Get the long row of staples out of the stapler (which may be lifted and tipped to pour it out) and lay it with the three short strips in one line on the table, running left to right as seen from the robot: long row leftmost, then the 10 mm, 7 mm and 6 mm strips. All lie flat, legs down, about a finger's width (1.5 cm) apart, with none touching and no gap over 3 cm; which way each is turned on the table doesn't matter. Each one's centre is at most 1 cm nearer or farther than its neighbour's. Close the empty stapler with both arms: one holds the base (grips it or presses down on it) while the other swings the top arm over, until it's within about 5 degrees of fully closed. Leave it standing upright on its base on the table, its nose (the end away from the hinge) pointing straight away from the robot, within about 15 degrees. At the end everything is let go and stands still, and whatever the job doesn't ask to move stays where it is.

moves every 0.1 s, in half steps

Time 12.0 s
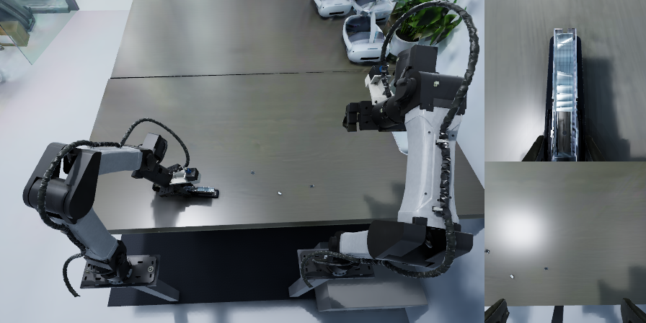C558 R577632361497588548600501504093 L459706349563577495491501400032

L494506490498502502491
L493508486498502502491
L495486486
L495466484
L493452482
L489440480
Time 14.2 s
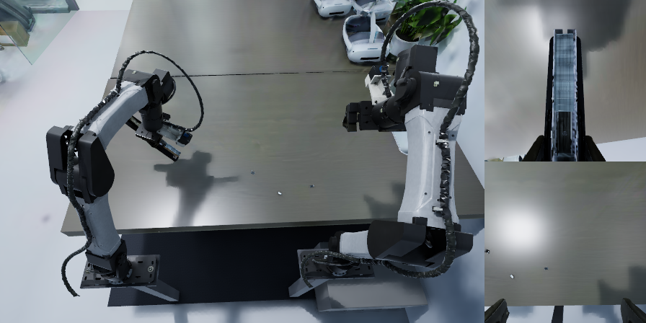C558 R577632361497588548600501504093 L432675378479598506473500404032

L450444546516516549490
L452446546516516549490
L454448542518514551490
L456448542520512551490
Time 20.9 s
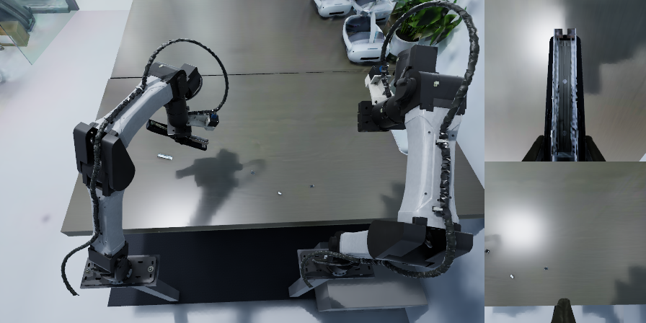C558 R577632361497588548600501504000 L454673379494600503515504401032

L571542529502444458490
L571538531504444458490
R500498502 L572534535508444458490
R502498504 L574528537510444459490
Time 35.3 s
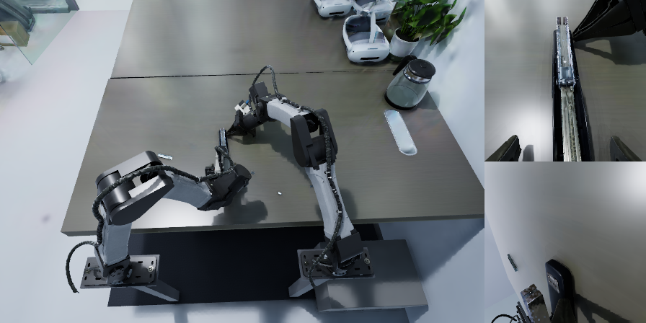C558 R486704407422563496563578500000 L486703373496550586600500505073

R496518506
R498518506
R498518504
R498518502
R498518502
R498520504
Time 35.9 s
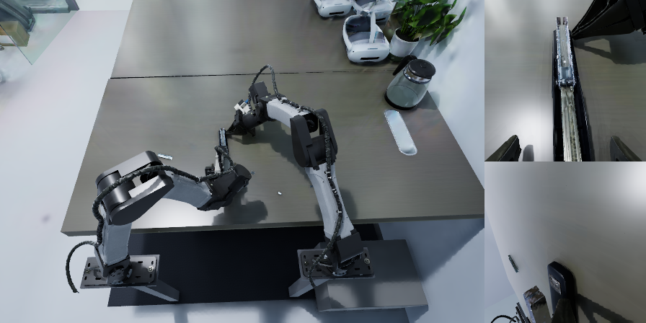C558 R486703408422562497562578501000 L486703373496550586600500505073

R498518502
R498518500
R500516500
R500512500
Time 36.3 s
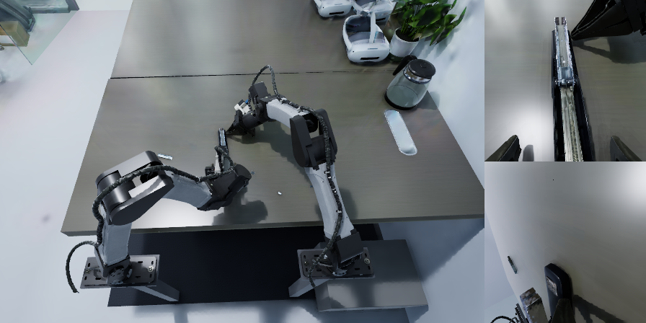C558 R486704408422562497562578501000 L486703373496550586600500505073

R500512500
R500512500
R502512498
R504512498
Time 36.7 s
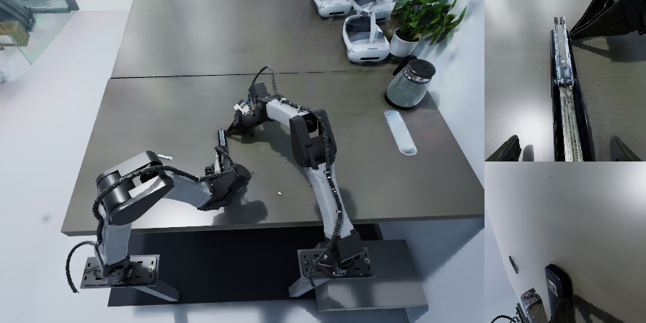C558 R485704408421561497561579501000 L485703373496550586600500505073

R504512496
R504510496
R502510496
R502510496
R502510496
R502510496
R502510496
R502510496
R502510496
R502510496
R502508496
R512490493 L498500500500500500460
R518476491 L500500500500500500460
R524466491 L500500500500500500466
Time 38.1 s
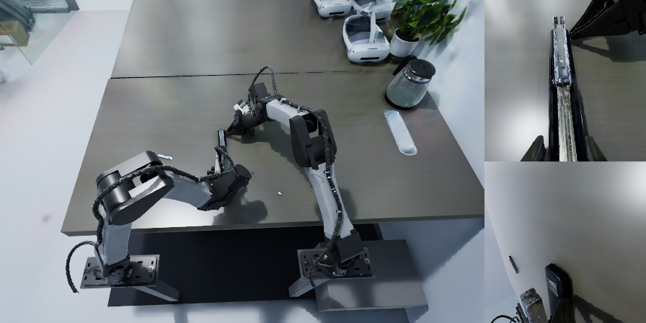C558 R485704408421561497561579501000 L485703373496550586600500505034

R524462491 L500500500500500500488
R528456495 L498500500500500500493
R520438503
R518436505
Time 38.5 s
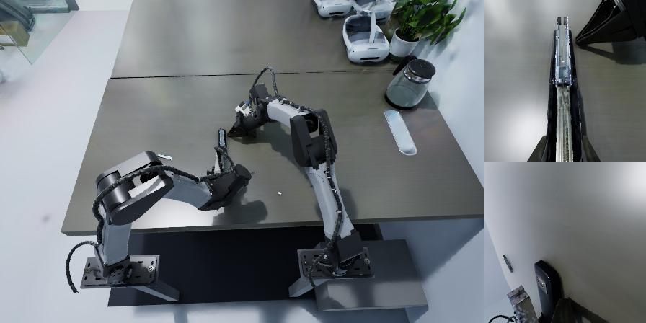C558 R487706407423563495563577500000 L485703373495550587600500506026

R514434505
R512440507506500506500 L502500500498502500506
R511448512508500508500
R509454512508500508500
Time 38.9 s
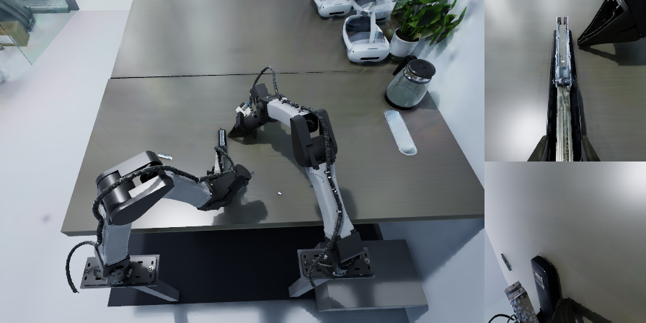C558 R488706406424565494565576499000 L485703373495550587600500506026

R509460512508500508500
R510462510508500508500
R510460510508500508500
R508460508506500506500
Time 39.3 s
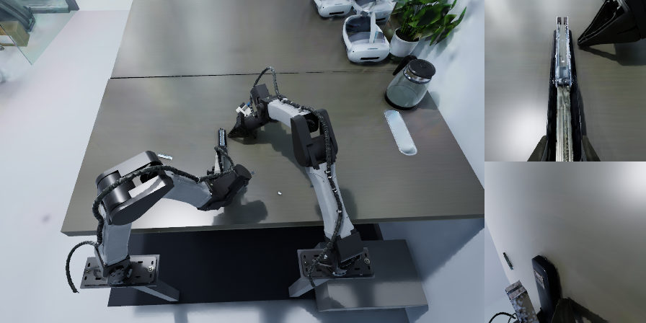C558 R488706406422563494563578499000 L485703373495550587600501506026

R508460510508500504500
R508460510508500504500
R508460510508500504500
R508460510508500504500
R506462510506500504500
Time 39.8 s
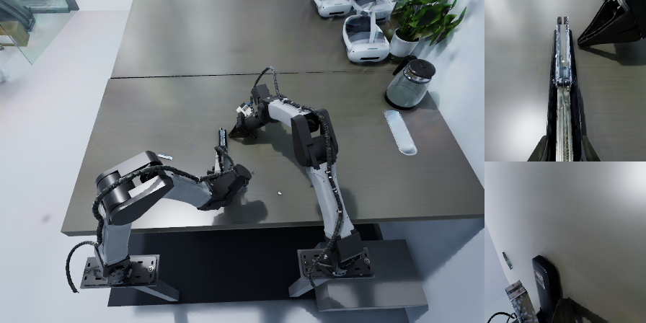C558 R489706406423564494564577499000 L485703373496550586600500505026

R504462510506500504500
R498464508506500506500
R492466508506498508500
R488468507506498508500
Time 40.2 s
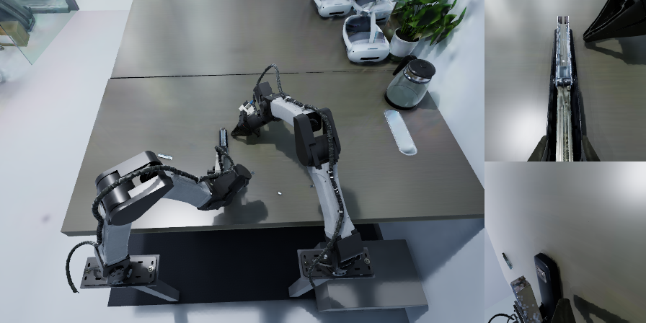C558 R491704407424565496565576499000 L486703373496551586600500504026

R488478505504498508500
R488484503504498506500
R488488503502498506500
R490488502502498506500
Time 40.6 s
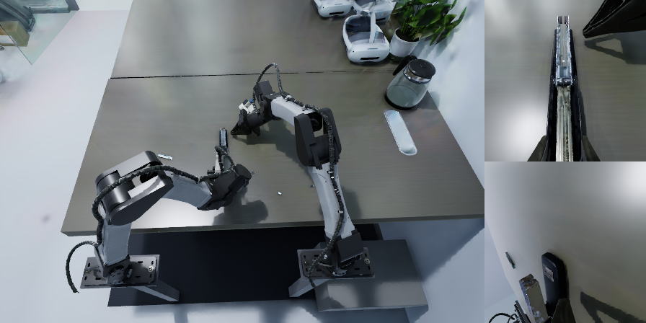C558 R490703407423564496564577500000 L486703373496551586600500504026

R494490502
R496492504
R496494504
R498496502
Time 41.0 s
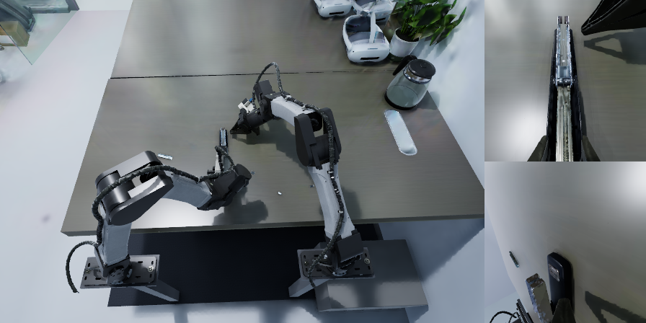C558 R490701408422562496562578501000 L486703373496551586600500504026

hold
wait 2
R492502500
R484502499
R480502501
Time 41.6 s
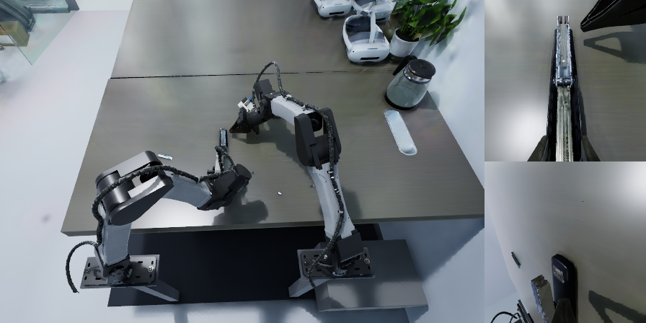C558 R489701408422562497562579501000 L486703373496551586600500504026

R478506499
R480512497
R484520499
R490528498496502496500
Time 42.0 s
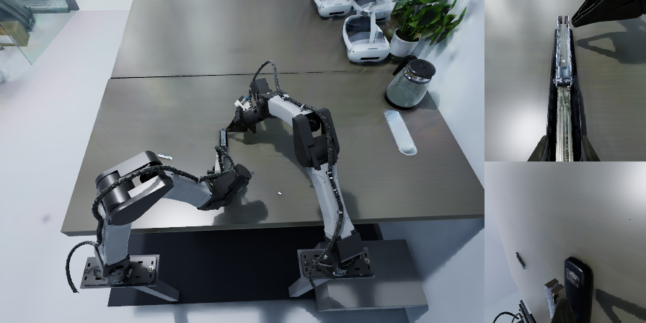C558 R486699408421561497561579502000 L486703373496551586600500504026

R492532500496502494500
R494538500496502494500
R494542498496502494500
R498550496496502494500
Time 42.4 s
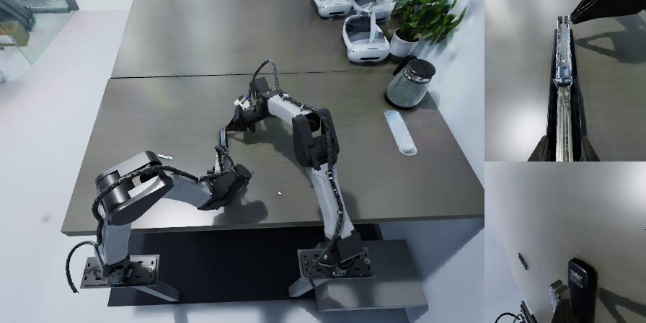C558 R486698409421561497561579502000 L486703373496551586600501505026

R500556496496502494500
R500554496496500494500
R500554494496500494500
R502554492496500494500
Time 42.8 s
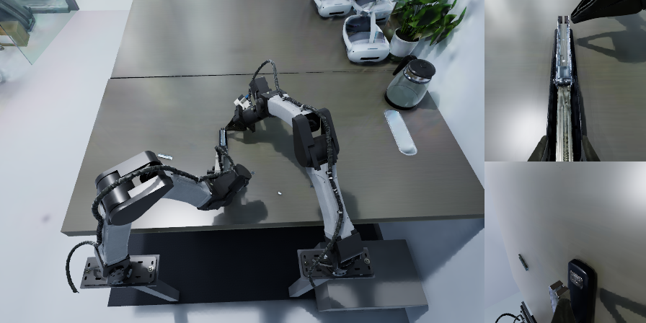C558 R486698409421561498561579502000 L485703373496551586600501505026

R502554492496500494500
R502554492494500494500
R502554492494500492500
R502552490494500492500
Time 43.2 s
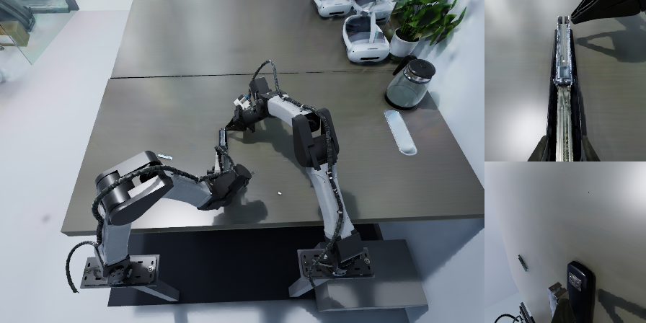C558 R485698409420560499560580503000 L485703373495551586600500505026

R504550490494500492500
R504544490492500492500
R504520492496500496500
R504510498
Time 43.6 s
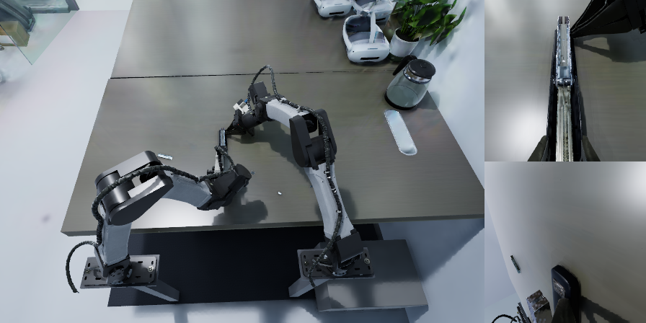C558 R485703408421561497561579502000 L485703373495551586600501505026

R506510498
R504510498
R504508498
R504508496
R504508496
R504508496
R504508498
R504508498
R504508498
R502506500
R504506500
R504506500
R502506500
R502506500
R502506500
R502506500
R504506500
R502506500
R504508500 L491500488490498498500
R504512500 L485502479480498499500
R504512500 L483494475464498500500
R506512500 L483490475452496500500
R506512500 L485486477444496501500
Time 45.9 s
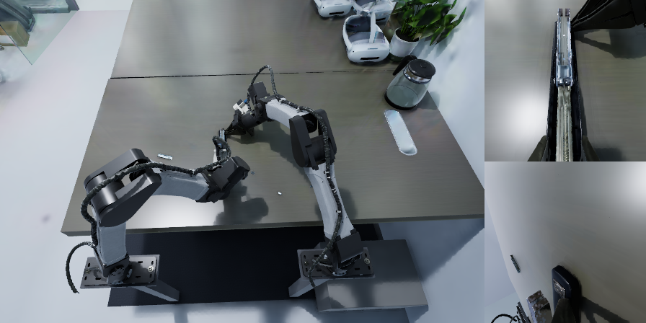C558 R485703408421561496561579502000 L485701372497560580600500504026

R506512502 L487482477440496501500
R506512502 L485480479438496501500
R506512502 L485478479436496501500
R506512502 L485478479436496501500
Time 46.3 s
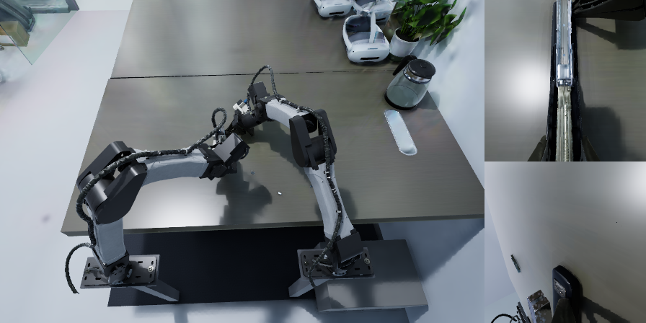C558 R485703408420560497560580503000 L484696373498582557600499505026

R508512502 L485482479436496503500
R508514500 L485490479434498503500
R508514500 L485492477434498503500
R508514500498504496500 L489494484444498505500
